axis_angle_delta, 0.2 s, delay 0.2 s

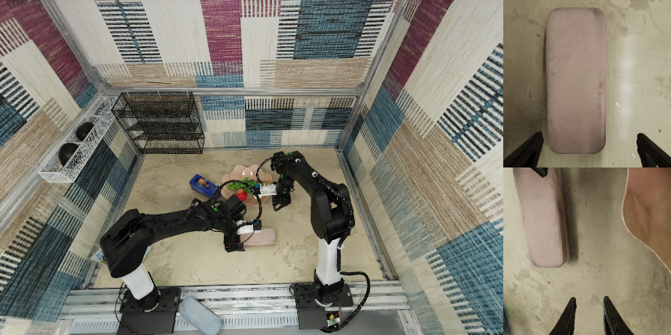R 310 -160 111, -21 21 -95, 97 -5 -22, 26. L 200 -17 63, -1 -40 -92, -100 -1 2, 89. Camera -123 -60 895, 64 0 -77, -2 -100 -1

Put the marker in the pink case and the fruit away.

right position: 0.0 0.0 0.0; rotation: -0.04 0.12 -0.99 0.1; gripper: 2.5
left position: -2.7 6.2 5.4; rotation: 0.86 0.19 -0.47 1.2; gripper: 9.0
